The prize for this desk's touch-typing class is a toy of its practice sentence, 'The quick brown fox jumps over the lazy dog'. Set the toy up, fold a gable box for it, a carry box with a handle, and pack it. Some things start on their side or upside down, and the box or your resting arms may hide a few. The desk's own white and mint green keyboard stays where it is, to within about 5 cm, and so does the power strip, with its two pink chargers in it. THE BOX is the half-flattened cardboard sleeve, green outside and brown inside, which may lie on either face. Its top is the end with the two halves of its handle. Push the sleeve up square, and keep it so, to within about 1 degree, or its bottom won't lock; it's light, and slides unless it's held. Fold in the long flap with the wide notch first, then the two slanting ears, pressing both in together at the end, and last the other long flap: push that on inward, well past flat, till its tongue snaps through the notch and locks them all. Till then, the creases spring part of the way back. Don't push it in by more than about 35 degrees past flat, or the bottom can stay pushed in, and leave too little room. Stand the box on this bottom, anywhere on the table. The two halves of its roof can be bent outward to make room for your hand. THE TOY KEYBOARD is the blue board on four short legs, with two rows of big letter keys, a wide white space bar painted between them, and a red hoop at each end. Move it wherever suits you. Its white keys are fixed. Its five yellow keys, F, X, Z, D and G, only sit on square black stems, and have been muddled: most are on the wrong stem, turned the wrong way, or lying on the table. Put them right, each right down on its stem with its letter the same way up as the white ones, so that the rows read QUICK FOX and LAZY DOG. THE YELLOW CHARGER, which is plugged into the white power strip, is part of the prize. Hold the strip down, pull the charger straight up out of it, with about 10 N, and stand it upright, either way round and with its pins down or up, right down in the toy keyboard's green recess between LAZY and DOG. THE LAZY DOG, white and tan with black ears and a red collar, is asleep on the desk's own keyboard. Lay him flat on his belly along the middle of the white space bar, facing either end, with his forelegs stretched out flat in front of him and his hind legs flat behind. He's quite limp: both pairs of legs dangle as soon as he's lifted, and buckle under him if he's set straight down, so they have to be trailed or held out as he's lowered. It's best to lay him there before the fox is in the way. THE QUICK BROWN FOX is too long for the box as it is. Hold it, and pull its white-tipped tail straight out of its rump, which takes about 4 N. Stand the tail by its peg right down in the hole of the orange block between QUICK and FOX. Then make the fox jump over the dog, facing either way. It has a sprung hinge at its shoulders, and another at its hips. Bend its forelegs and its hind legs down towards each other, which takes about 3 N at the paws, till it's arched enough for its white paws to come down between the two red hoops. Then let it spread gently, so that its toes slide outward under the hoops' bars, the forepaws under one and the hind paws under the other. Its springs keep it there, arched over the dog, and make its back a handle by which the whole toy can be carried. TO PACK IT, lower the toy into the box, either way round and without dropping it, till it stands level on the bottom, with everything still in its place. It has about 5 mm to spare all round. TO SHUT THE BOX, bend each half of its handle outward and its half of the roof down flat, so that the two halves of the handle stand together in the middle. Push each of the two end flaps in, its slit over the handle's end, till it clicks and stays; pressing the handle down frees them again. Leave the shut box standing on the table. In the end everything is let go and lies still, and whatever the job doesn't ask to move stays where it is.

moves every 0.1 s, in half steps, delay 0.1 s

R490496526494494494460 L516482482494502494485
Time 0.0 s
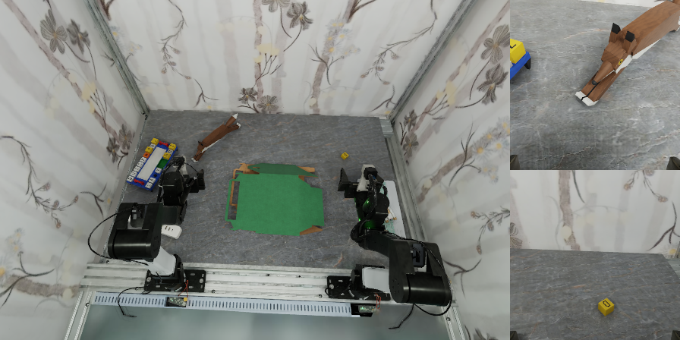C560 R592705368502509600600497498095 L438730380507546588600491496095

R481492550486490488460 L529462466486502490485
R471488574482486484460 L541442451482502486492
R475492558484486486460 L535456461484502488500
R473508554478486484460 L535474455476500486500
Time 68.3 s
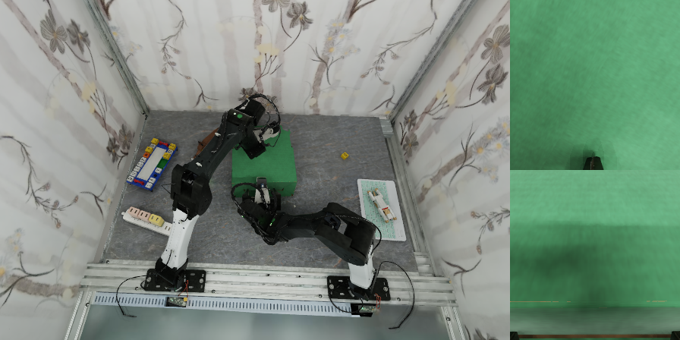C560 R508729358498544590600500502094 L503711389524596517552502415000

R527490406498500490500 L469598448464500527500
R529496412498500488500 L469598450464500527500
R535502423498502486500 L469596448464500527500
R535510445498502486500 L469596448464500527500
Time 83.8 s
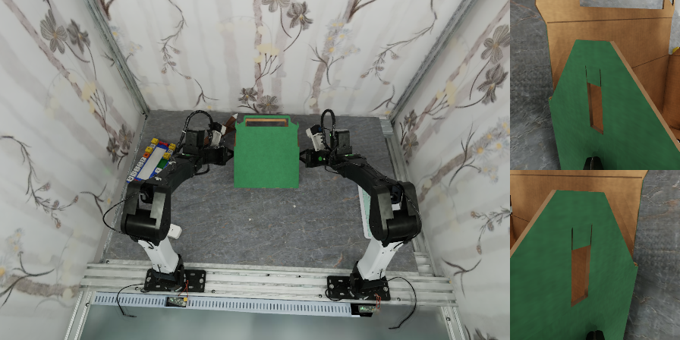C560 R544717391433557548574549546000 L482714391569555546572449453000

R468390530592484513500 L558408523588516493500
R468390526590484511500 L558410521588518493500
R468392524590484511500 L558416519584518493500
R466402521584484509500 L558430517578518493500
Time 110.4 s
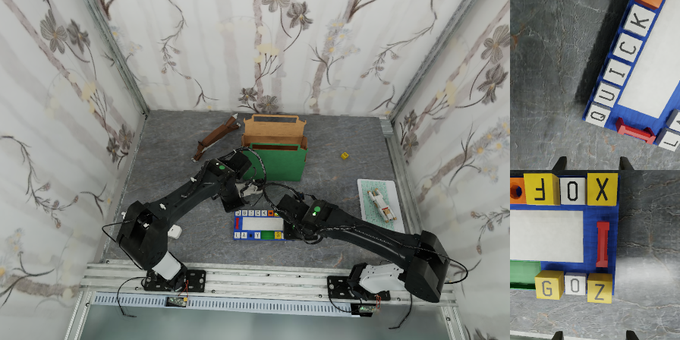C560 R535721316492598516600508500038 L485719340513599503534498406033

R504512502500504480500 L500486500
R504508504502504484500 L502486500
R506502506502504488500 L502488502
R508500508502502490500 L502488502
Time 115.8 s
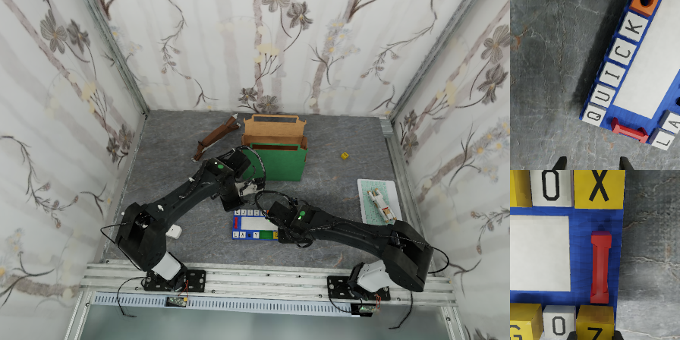C560 R534733317499599516600501499021 L485718340514599503534498406033

R510418506500502494490 L439500533498474502500
R508426504 L448502525498478502500
R512450498 L444504523498478502500
R518474494 L434504527498474502500
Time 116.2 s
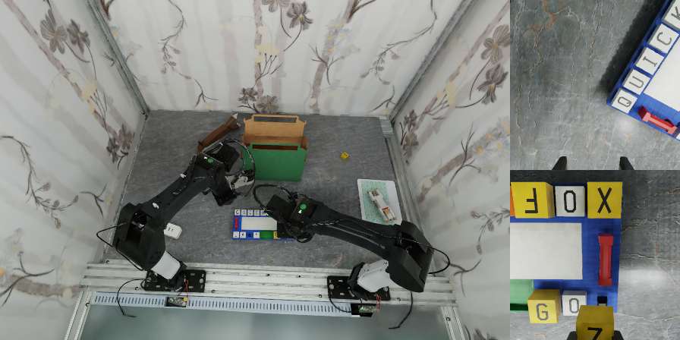C560 R533725318500599516600501498021 L477717345514599505545498411033

R516484494 L430504531498472502500
R480474498 L427502533500472500500
R448466501502498502490 L432502531500474500500
R420458503502496502490 L429504533500472500500
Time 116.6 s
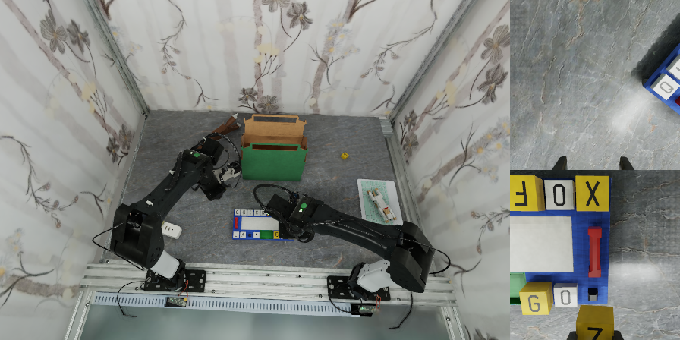C560 R533723318502599515600498499021 L466717351513599507559498419033

R440474499 L452502523500482500500
R444488495 L478502512500492500500
R442496493500502498490 L498502506
R420496493 L502504504
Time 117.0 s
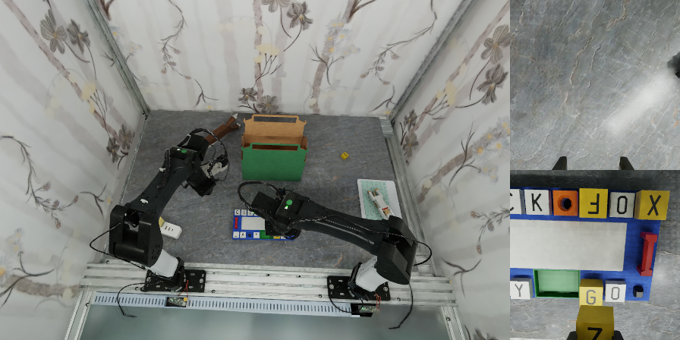C560 R522719319500599516600500501021 L458717354512599509568498426033

R412504493 L502504504
R420510495500506500490 L502502504
R434516497500506500490 L502504504
R448514497500506500490 L502504504
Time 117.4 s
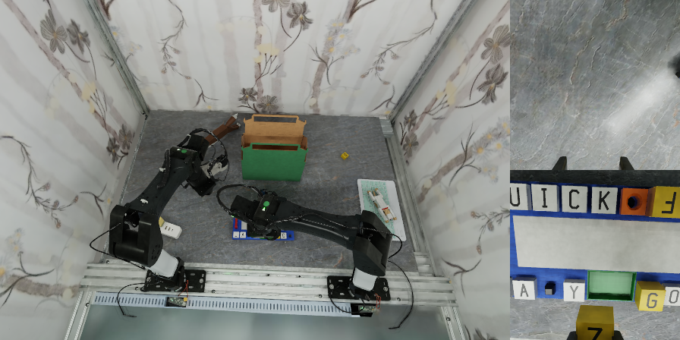C560 R508721318499599516600500502021 L458717354512599509568498426033

R466506497 L502504504
R472508496 L502504504
R478514496 L502504504
R478518496 L502502504
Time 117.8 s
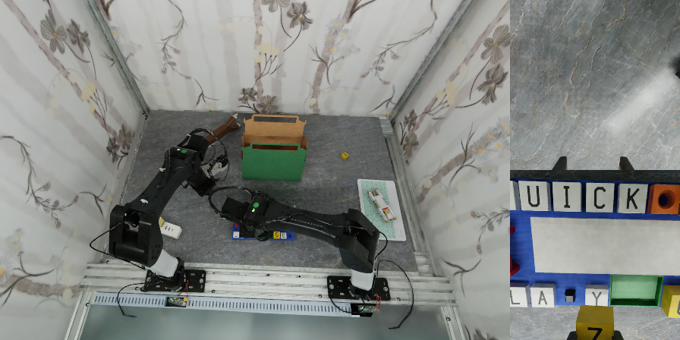C560 R503724318500599515600500500021 L458717354512599509568498426033

R476518498 L502504502
R478518498
R480518498
R482516496
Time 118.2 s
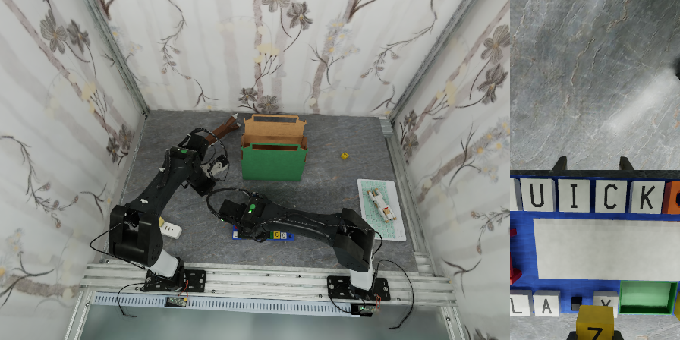C560 R502727318500599515600500500021 L458717354512599509567498426033

R482518496
R486514494
R490512494
R494508494
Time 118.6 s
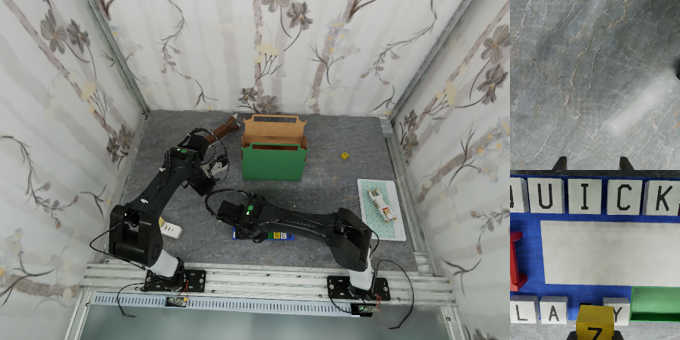C560 R500729318499599516600501500021 L459717354512599509567498426033

R494506494
R496506494
R496506494
R496506494
R496506494
R496506494
R496506494
R496506496
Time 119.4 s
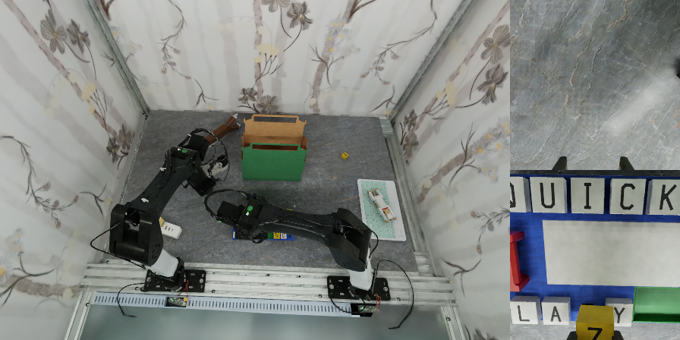C560 R500729318499599516600501500021 L459718354512599509567498426033

R498502498
hold
R498496502
R498496502
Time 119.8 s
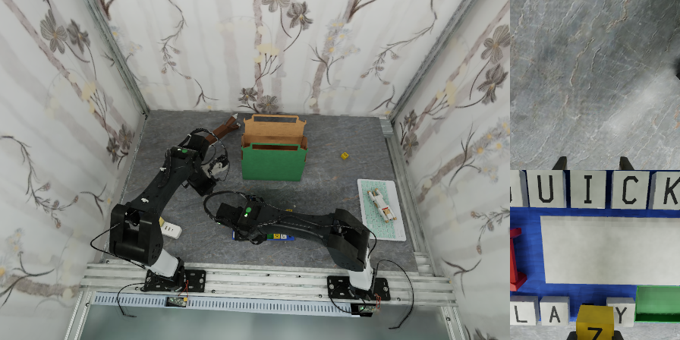C560 R499730318500599516600500500021 L459718354512599508567498426033

hold
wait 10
R496504500
R492506498500502500490
R492506498
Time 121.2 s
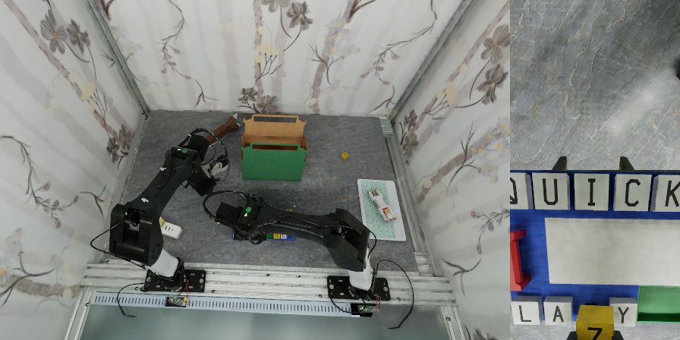C560 R499729318499599516600501500021 L459718354512599508567498426033

R496506498
R498504498
hold
hold
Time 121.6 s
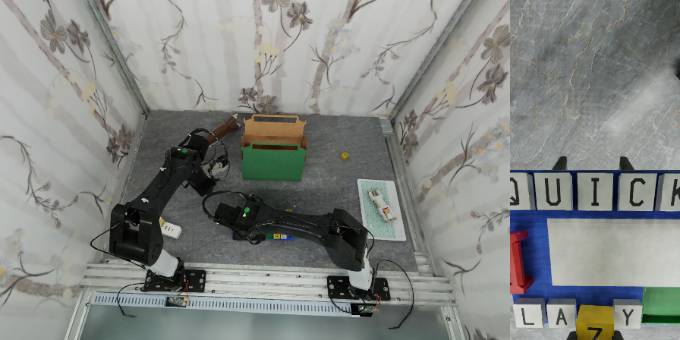C560 R498730318500599516600500499021 L459718354512599508567498426033

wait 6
R498506500
R498512498
R498512498
R500518498
R504522498
R506520498
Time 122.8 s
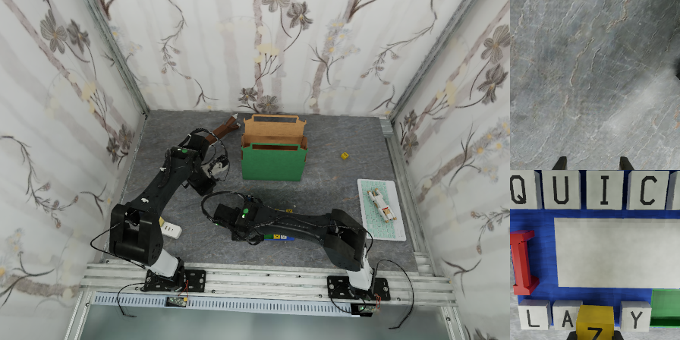C560 R497731318499599517600502499021 L459718354512599508567498426033

R510520498
R510520496
R510520496
R512520496
R512520496
R510520496
R510520496
R512520496
R510520496
R510520496
R510520496
R510520496
R512520496
R510520496
R512520496
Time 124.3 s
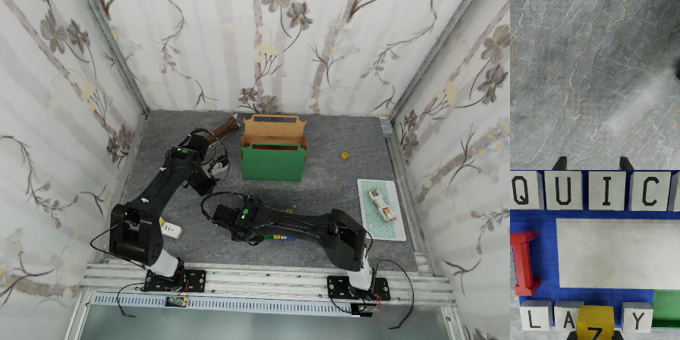C560 R497731318499598517600502499021 L459718354512599508567498426033

R510520496
R512512496
R512502496
R512494498
R510486498
R510486498
R510486498
R506492498
R506496500
R504494500
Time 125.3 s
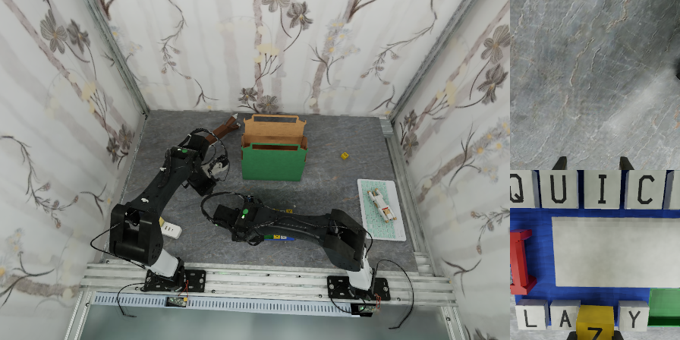C560 R497731318500599517600500499021 L459718354512599508567498426033

R504494500
R504494500
R504494500
R504494500
R504494498
R504494498
R502494498
R502494498
R502494498
R502494498
R500494498
R500494498
R500494498
R500494498
R500494498
R500494498
R500494498
R500494498
R500494498
R500494498
R500494498
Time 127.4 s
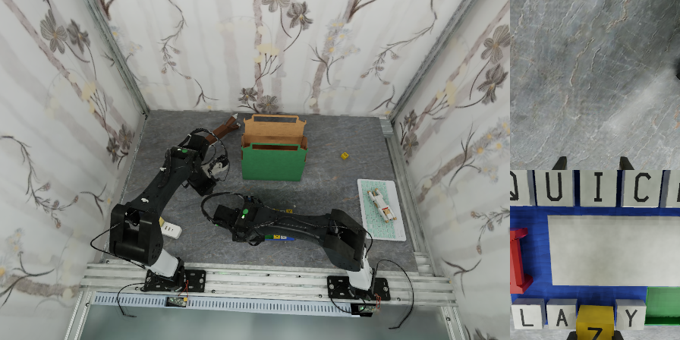C560 R498731317500599516600500499021 L459718354512599508567498426033

R498496500
R498494500
R498494500
R500494502
R500494504
R500494504
R500494504
R500494504
R500494504
R500494504
R500494504
R500494504
R500494504
R500494504
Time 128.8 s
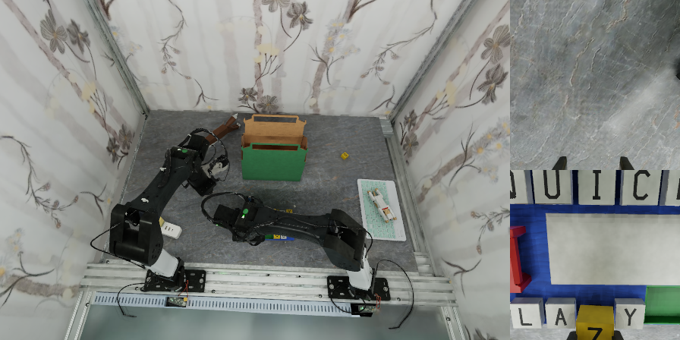C560 R498731317501599516600500499021 L459718354512599508567498426033

R500496502
R498496500
hold
hold
